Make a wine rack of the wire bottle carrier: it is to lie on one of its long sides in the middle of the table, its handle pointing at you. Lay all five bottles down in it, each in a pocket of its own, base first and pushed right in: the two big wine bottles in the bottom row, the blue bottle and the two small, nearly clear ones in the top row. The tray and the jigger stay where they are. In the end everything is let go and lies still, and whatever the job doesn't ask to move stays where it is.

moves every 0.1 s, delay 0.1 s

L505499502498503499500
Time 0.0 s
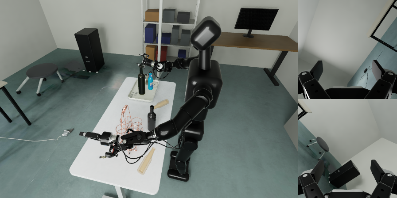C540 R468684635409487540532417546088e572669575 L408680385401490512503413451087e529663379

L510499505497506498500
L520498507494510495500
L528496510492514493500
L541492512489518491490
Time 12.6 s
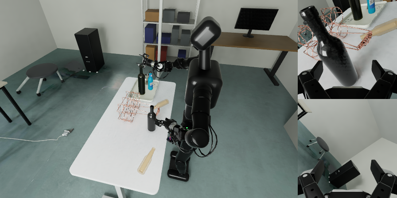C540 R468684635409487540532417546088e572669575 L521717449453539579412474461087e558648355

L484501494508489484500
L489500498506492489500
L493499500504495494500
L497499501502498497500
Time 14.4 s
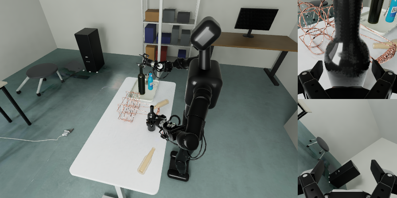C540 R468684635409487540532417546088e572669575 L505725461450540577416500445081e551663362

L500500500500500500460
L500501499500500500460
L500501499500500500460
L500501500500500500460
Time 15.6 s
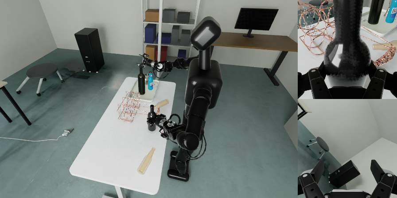C540 R468684635409487540532417546088e572669575 L506723461450541576416499446071e551662362

L497479501491512518490
L497489501487516524490
L498498500486517525490
L498502499486518525490
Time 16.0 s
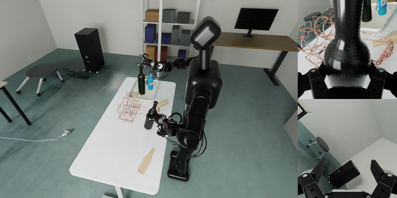C540 R468684635409487540532417546088e572669575 L505717461454540579412468465071e549656360

L497507499486518525490
L497510499486518525490
L498513500486518525490
L498515501487519524490
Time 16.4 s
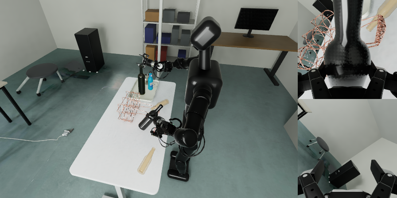C540 R468684635409487540532417546088e572669575 L505721460461543581426433500071e547655361

L498517502487520523490
L497518503487520524490
L497518506488520524490
L498519508488521523490
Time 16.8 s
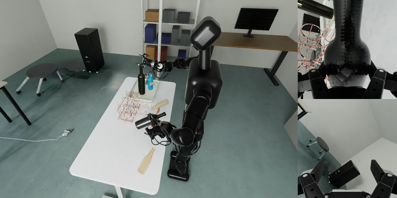C540 R468684635409487540532417546088e572669575 L505730460470549582459416535071e543658364

L499522512487521522490
L498523516487520522490
L498520521490517518490
L497517523492514514490
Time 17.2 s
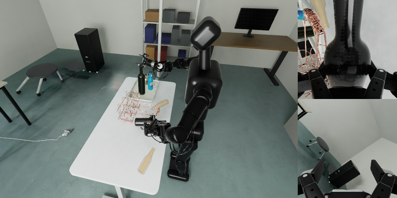C540 R468684635409487540532417546088e572669575 L505741464477558578500419559071e538662370

L498510518495509509490
L498503513498504505490
L498501508499502503490
L499500506499502502490
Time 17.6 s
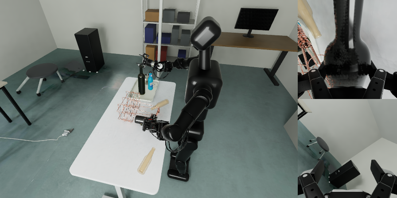C540 R468684635409487540532417546088e572669575 L504745469479562576515425565071e534665375

L499498504
L499497503
L500498502
L500498502
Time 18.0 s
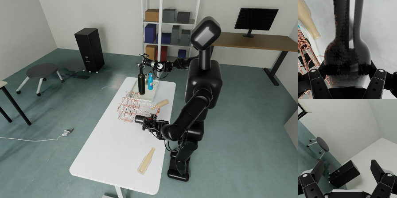C540 R468684635409487540532417546088e572669575 L504746470479562576517426565071e533665376

L500498502
L500498502
L500498501
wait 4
L495502502
L491503504501499501490
L489504505
L489504505
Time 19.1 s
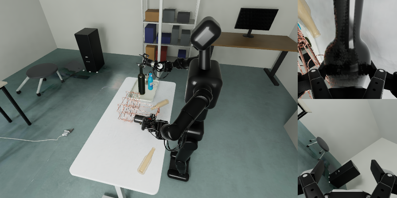C540 R468684635409487540532417546088e572669575 L502746471478561576518426565071e532666377

L488503505
L486500505
L484499505
L483499505
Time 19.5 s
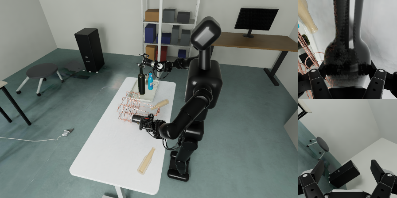C540 R468684635409487540532417546088e572669575 L497747472478561576518426565071e531667380

L484499505
L486499505
L492499503
L497499502
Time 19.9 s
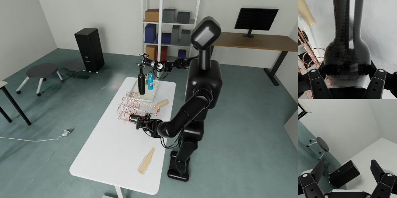C540 R468684635409487540532417546088e572669575 L492747473478561576518426565071e529667383

hold
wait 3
L494500501
L488500503
L483499505
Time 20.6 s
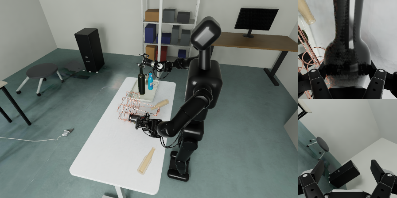C540 R468684635409487540532417546088e572669575 L490747474478561576517426565071e528668384

L481499506
L482499506
L483499506
L483498506
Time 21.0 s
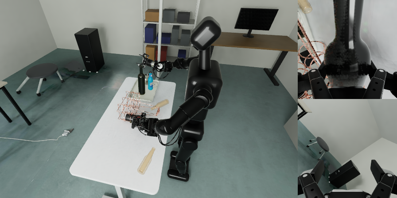C540 R468684635409487540532417546088e572669575 L483747475478561576517426565071e526668388

L483497506
L483499506
L483503506
L485502506
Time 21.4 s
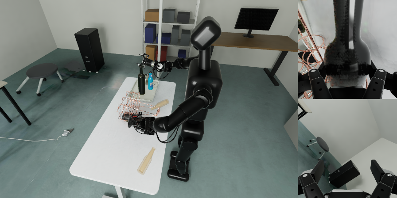C540 R468684635409487540532417546088e572669575 L476747477478561576517426565071e524669393

L487500505
L491499503
L494500502
L498501502
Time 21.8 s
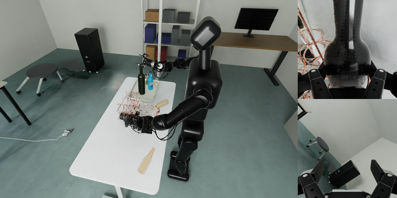C540 R468684635409487540532417546088e572669575 L472747479478561576517426565071e523670397

L499500501
hold
hold
hold
L500501499500500500514
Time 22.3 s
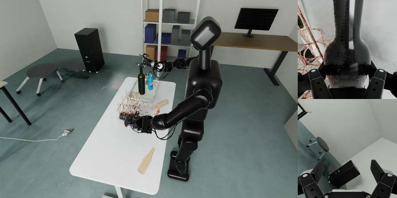C540 R468684635409487540532417546088e572669575 L471747479478561576517426564071e522670398

L500501499500500500511
L500501499499500500508
L500502499
hold
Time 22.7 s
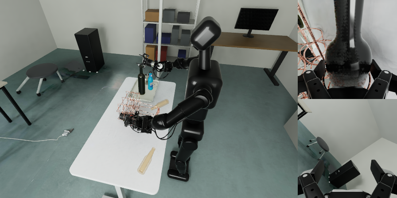C540 R468684635409487540532417546088e572669575 L471747479478561576518426565080e522669398

hold
L502497494
L504492488
L505484476500500500508
L506477468500499500508
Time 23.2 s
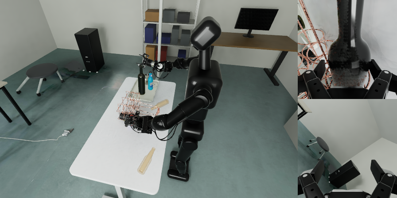C540 R468684635409487540532417546088e572669575 L473744477479561576518426564081e523667394

L509479457494494494500
L512482451489489488500
L517486445485484485493
L520490441483481484493
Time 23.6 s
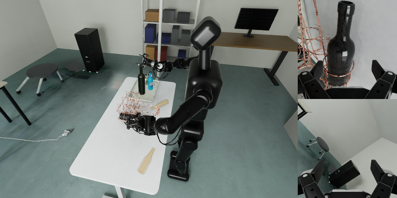C540 R468684635409487540532417546088e572669575 L478738460479571567500432573086e527657379

L523493440484479484488
L522494441484477486492
L523495442483476487489
L524495443483476488493
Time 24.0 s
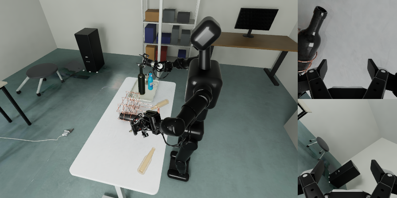C540 R468684635409487540532417546088e572669575 L489736436481590541460455580073e533645369

L524497444483476490495
L524498445483475492500e502467499
L520497451483477494500
L510494459484480498500
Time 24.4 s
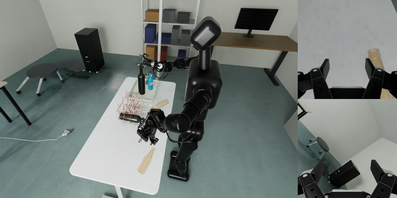C540 R468684635409487540532417546088e572669575 L501737413488599510426485566067e536636366

L509500470487484498500
L509504477489488498500
L505505486492492499500
L503506491494495500500
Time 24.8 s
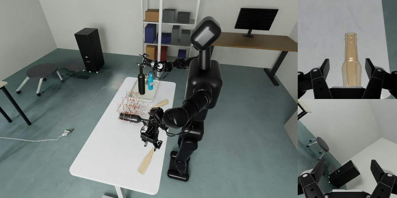C540 R468684635409487540532417546088e572669575 L505738400491599489413498549067e533630369

L502504496497498500500e493496508
L502502499e495495506
L496498502
L498499501
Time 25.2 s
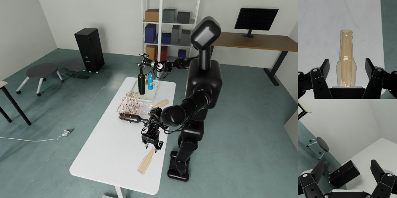C540 R468684635409487540532417546088e572669575 L506739398492599485411500546067e531630371

hold
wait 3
L499507500
L498515499
L500525496
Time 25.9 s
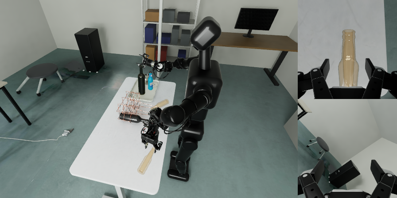C540 R468684635409487540532417546088e572669575 L505740398491598485411499546067e530631372

L500531495e486512515
L502525496e486508516
L499515499
L498509501
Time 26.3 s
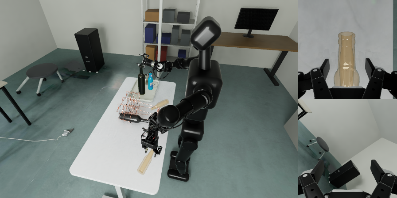C540 R468684635409487540532417546088e572669575 L504750396492599485411500546067e526635376

L502508498
L502504499500499499460
L502502499500499499460e497497505
L501501500500500500460e497497505
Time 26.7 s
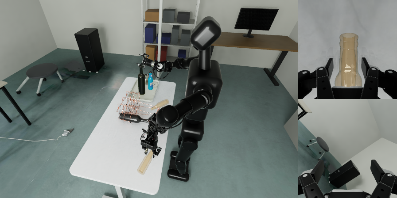C540 R468684635409487540532417546088e572669575 L505753396492599485411500546044e525636377

L498499501500501500466
L500499500500500500470
L501500499499500500470
L500500500500500500470
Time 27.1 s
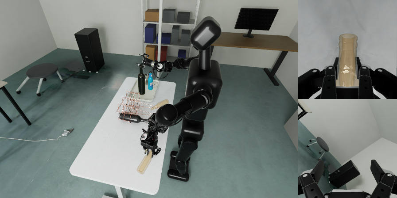C540 R468684635409487540532417546088e572669575 L504753396492599485411500546032e524636378

hold
hold
hold
hold
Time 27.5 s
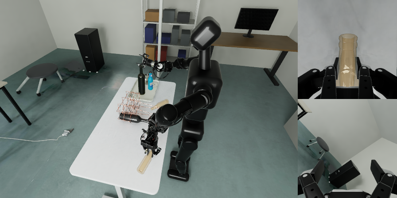C540 R468684635409487540532417546088e572669575 L505753396492599485411500546032e524635378

L500492499
L500485500
L500475505502503501490
L500468509504506502490
L501470527509513503490e510472496
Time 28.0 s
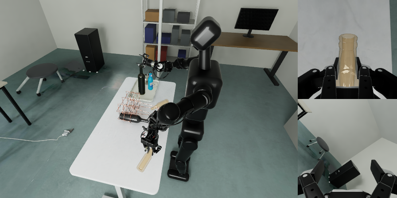C540 R468684635409487540532417546088e572669575 L505745397491599487413499549032e526630376

L502475543513521503490e506476501
L502476560514528502490
L504478565513530502490
L507480568512532503490
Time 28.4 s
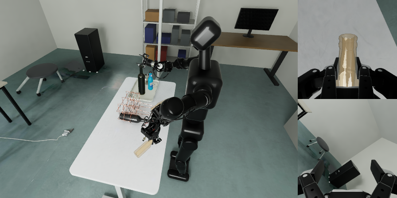C540 R468684635409487540532417546088e572669575 L506735416488599508433486573032e528622377

L507481568511533503490
L507482567510533504490
L506482566510533506490
L504485560509530507490
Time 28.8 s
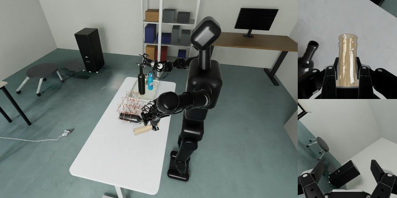C540 R468684635409487540532417546088e572669575 L509728443491595529474470592032e524620384

L502488554508527508490
L499494542506523507490
L497497533505519507490
L496500521503513505490
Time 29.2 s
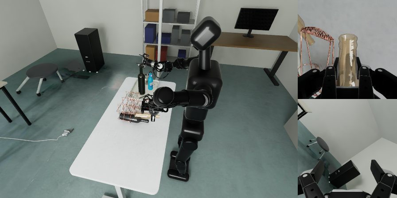C540 R468684635409487540532417546088e572669575 L509724463493591541512460591032e519620393

L498501514502509503490
L498501507501504502490
L500500504
L500500502
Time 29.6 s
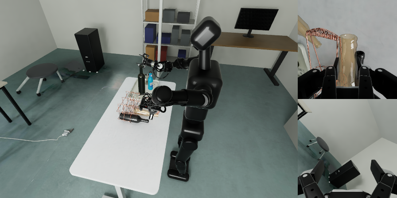C540 R468684635409487540532417546088e572669575 L507724467494590544523459588032e518621397

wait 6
L495502503
L489505506500500499490
L480506508
L474505509
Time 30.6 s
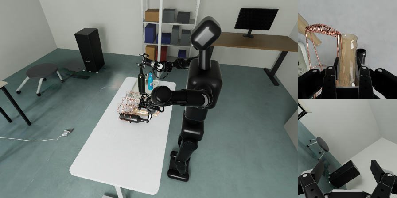C540 R468684635409487540532417546088e572669575 L504725469495590544523458588032e517622399

L467503510
L464502511
L464502511
L466503511
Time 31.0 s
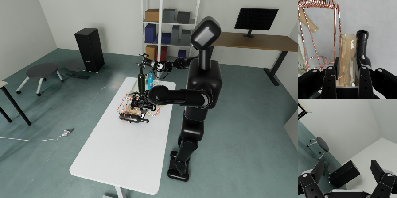C540 R468684635409487540532417546088e572669575 L490726473495590544523458588032e514625404

L471505509
L474506508
L483505506
L489502505
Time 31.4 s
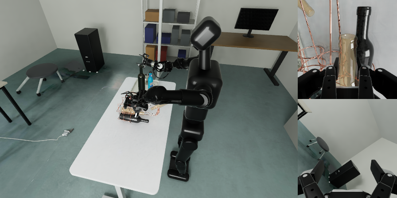C540 R468684635409487540532417546088e572669575 L479728476495590544523458588032e513630410

L494501503
L495500502
L498500501500500500516
L500500501501500500516
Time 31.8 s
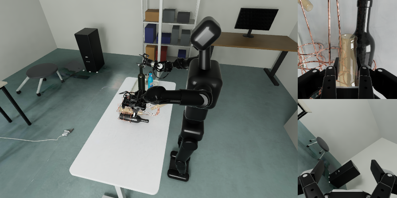C540 R468684635409487540532417546088e572669575 L476728477495590544523458588032e512632412

L501500500501500499513
L501501498
hold
hold
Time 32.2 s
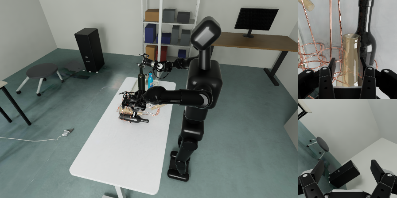C540 R468684635409487540532417546088e573669576 L476728477495589545523457587046e512632412

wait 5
R498496496498498500500 L500494497
R495493492496496499500 L500488494
R492484486492492498500 L499478488501499501511
R490478481489490497500 L498471482502498502511
R489468470484489495500 L488476470508491506507
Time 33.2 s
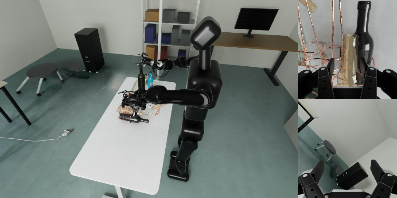C540 R465681629406493533525422557088e577666580 L477722474495589546522456587053e514628407

R488464462480488492500 L480483461514485509500
R491458450478488489492 L474494448516479510500
R494456445476490486492 L469501443516476511500
R499461435480491484490 L468508440515475511500
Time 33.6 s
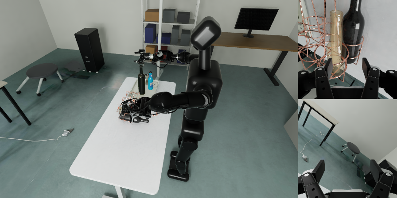C540 R460670612403518517503443582084e583658586 L467716458470576558511442581057e520626389

R503468433484493483494 L467510441515474511500
R508484430492492483492 L469513443513474512500
R512493430498491483494 L470512445512474513500
R518510431503490483492 L475512451511477512500e509534487
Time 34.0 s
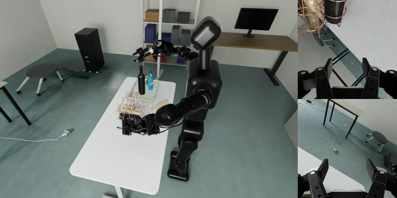C540 R463663584411547500481463591073e580647587 L453718435435553555496426567057e526636377

R520512439507489486495 L479512456509480511500e509535491
R523518446508490487493 L485512464507483508500
R524523448508490488495 L490511472506487506500
R528531451506491487495 L493505484504492505500
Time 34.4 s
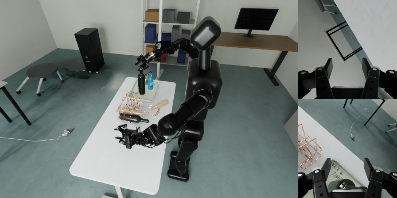C540 R473674559426567493459464584065e578629586 L444721418415535539491417555057e529647373

R530539453503493486500 L495504489502494503500
R531544457502494485500 L497501497502497502500e507512496
R533548460502495484500 Le508510495
R534551464502496483500 L502504497
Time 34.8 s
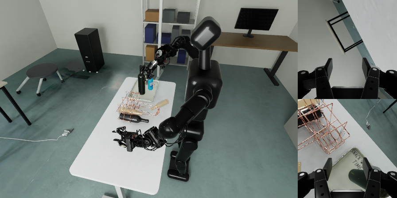C540 R487692542443582491446471579062e572622581 L442721415411530534491415551057e530653373

R535553465502497482500 L501502498
R536555467502498482500
R536556467502499482500
R534557471502501481500e466514468
